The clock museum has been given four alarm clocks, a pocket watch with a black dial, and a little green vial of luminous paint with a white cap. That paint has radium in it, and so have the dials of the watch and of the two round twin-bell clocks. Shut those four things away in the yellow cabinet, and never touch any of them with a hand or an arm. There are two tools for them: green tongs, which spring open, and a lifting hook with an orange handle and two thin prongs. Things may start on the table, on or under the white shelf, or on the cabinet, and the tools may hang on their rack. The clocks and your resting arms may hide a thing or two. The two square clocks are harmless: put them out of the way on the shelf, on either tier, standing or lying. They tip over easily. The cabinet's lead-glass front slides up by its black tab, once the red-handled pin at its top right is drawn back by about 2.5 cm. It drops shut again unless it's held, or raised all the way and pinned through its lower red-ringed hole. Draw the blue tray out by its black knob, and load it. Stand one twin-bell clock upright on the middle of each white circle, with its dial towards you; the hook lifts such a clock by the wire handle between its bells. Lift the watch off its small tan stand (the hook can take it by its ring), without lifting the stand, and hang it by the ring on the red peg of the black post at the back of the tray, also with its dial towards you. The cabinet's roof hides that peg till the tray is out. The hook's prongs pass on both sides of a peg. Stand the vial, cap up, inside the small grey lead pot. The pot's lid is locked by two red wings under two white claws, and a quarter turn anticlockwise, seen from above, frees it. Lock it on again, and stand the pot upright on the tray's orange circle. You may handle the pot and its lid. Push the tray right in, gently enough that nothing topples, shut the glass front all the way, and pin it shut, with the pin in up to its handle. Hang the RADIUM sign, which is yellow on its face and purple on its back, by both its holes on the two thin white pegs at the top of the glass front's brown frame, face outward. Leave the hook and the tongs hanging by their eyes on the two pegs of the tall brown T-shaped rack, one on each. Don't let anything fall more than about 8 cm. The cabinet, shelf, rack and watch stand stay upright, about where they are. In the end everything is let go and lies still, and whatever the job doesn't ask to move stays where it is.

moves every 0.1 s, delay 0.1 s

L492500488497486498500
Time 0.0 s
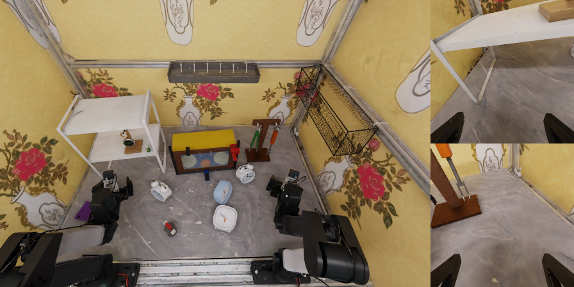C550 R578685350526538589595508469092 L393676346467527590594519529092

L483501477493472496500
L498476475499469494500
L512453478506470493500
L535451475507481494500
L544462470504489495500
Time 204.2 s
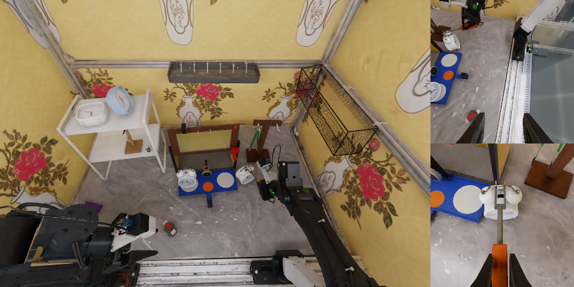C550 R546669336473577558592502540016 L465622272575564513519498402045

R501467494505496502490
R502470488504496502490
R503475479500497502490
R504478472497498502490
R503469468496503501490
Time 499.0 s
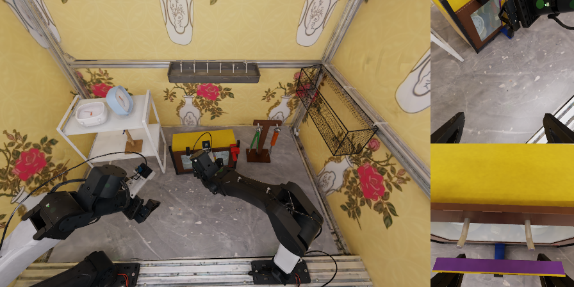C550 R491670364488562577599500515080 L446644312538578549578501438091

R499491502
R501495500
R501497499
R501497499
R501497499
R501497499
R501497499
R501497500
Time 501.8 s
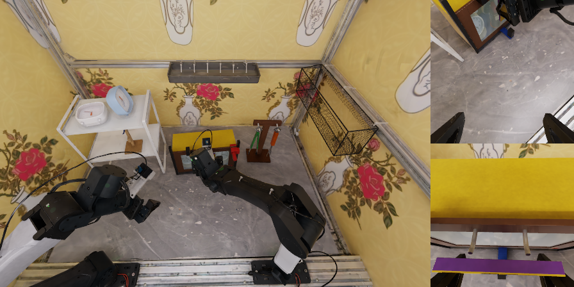C550 R490666364486560579599503515080 L446644312538578549578501438091

R499504500
R499504500
R500504500
R500504500
R500504500
R499504500
R500504500
R500504500
R500503500
R500503500
R500503500
R500503501499499498490
R500502503498498498490
R498499506499499499490
R496494509501499501490
R497494509
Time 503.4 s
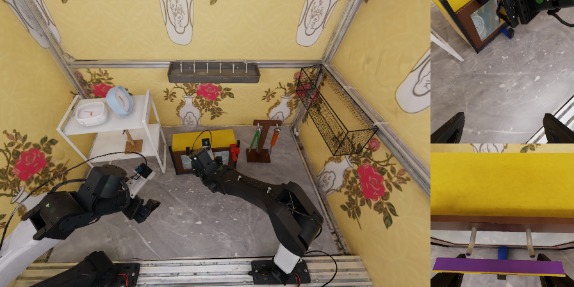C550 R489668365487561578599502515080 L446644312538578549578501438091

R499496507
R501502505501499500490
R502507503500499499490
R502507502
R503508502
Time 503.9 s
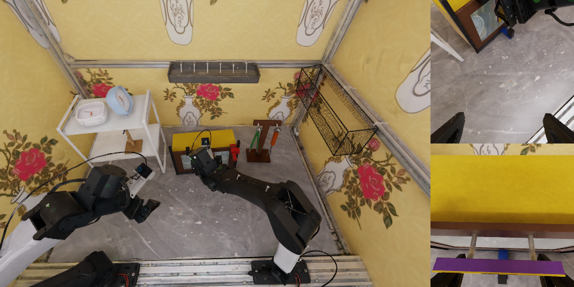C550 R489668366487561578599502515080 L446644312538578549578501438091

R503508501
R503508500
R502503500499500500490
R502498500500500500490
R502498500
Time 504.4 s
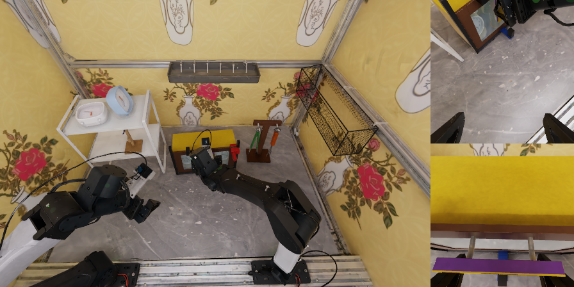C550 R489668367487560579599503515080 L446644312538578549578501438091

R502498500
R502498500
R502498500
R501498500
R501498500
R501498500
R501498500
R501499500
R501499500
R501498500
R501498500
R501499500
R501501503499499499490
R500504505498499499490
R500504507
R499504508
R499503506
R499503504
R498500502500500500490
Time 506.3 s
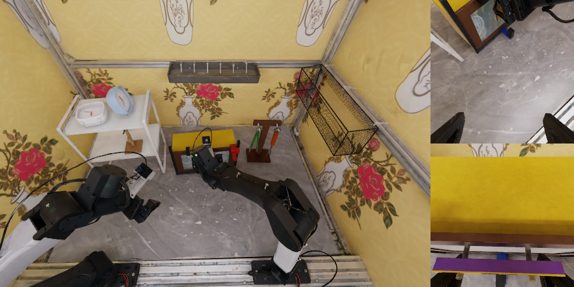C550 R490668368487561578599503515080 L446644312538578549578501438091

R498499501501501500490
R498499502
R498499502
R498499501
R498499502
R498499502
R498499502
R498499502
R498499502
R498499501
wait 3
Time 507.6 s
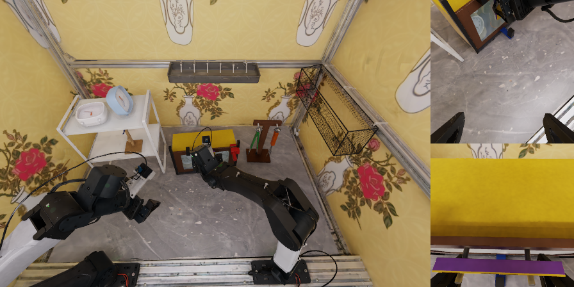C550 R490668369487561578599502514080 L446644312538578549578501438091

hold
R500505500
R500510499
R500510499
R500509499
R500504499500499500514
R500500499
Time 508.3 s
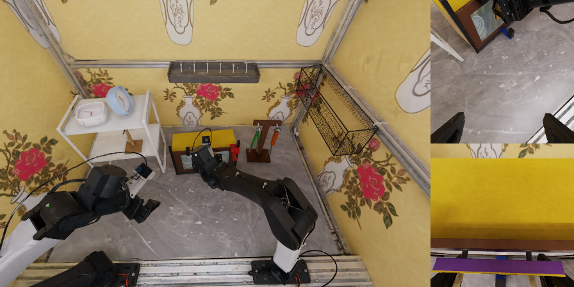C550 R490669369488560579599502514081 L446644312538578549578501438091

hold
R500501498499500500492
R500501498499500500494
hold
R501501498499499500507
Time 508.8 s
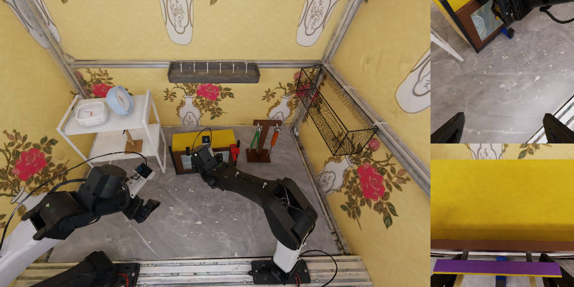C550 R490668370488560579599502514085 L446644312538578549578501438091

R501502498499499500507
R501502498
R500502497
R500502497
R501502498
R501502498
R501502498
R500502497
R500502497
R500502498
R501502498
R500502498
R500502497
R500502497
R501502498
R501502498
R500502498
R500502497
R505498488499500499500
R510494478498501497500
R514490469498503497500
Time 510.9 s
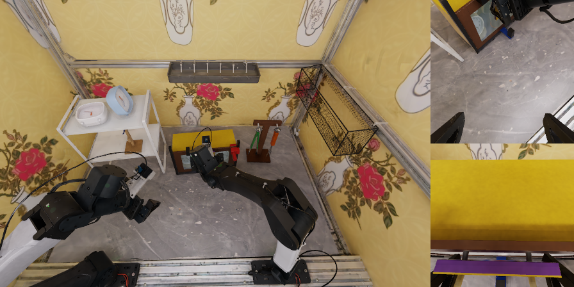C550 R490668369488560579599502514092 L446644312538578549578501438091

R516485464498503497500
R517482457499503497500
R518483450498503497500
R515483447499502498500
R511481449499501499500
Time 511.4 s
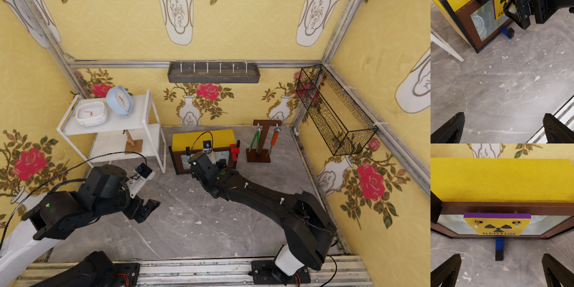C550 R492660355489560579599501513092 L446644312538578549578501438091

R510486461500501499500
R509492472499501499500
R511501484
R511506490498501497500
R507506496498501498500
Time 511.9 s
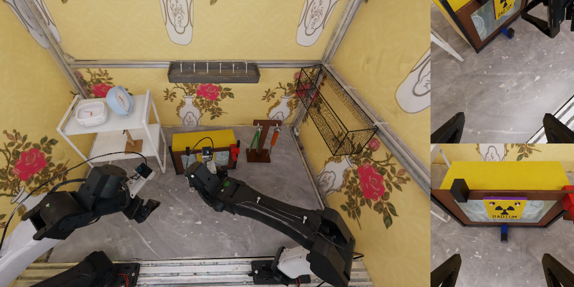C550 R491653344487559580599502514092 L446644312538578549578501438091

R503505499499500500500
R502504499
R502504499
R501504498
R501504498
R501504498
R501504498
R501504498
R501504498
R502504499
R502504499
R501503499
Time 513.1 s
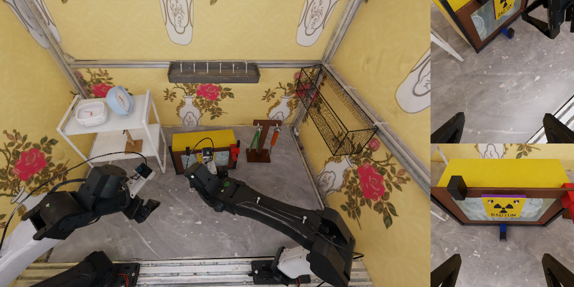C550 R492654343488560579599502514092 L446644312538578549578501438091

R500501499
hold
R500501498
hold
hold
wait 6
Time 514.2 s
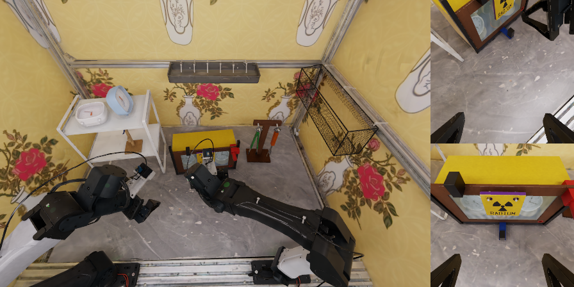C550 R492655343488560579599502514092 L446644312538578549578501438091

R500498500
hold
hold
hold
hold
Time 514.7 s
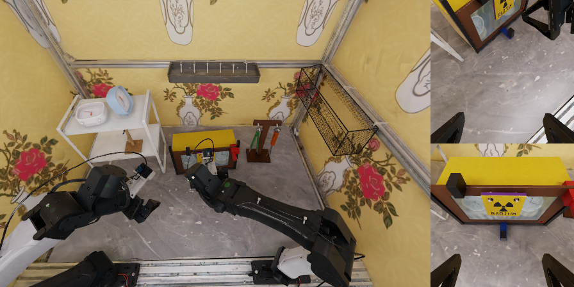C550 R492655343487560579599502514092 L446644312538578549578501438091

hold
hold
hold
hold
hold
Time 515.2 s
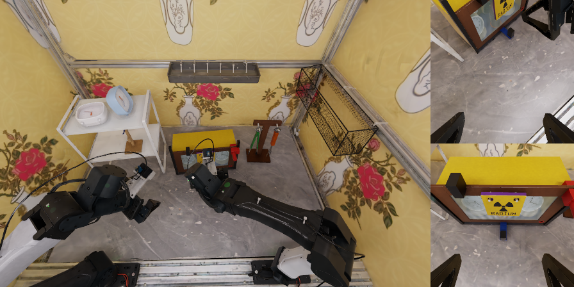C550 R492655343487560579599502514092 L446644312538578549578501438091

hold
hold
hold
hold
hold
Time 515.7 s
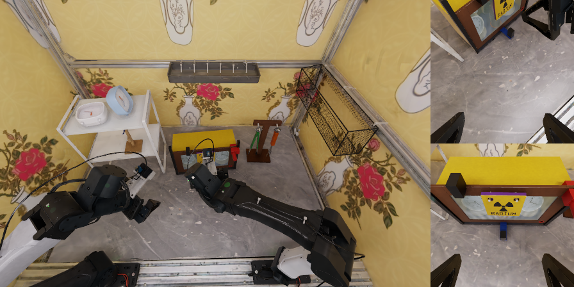C550 R492655343487560579599502514092 L446644312538578549578501438091

done
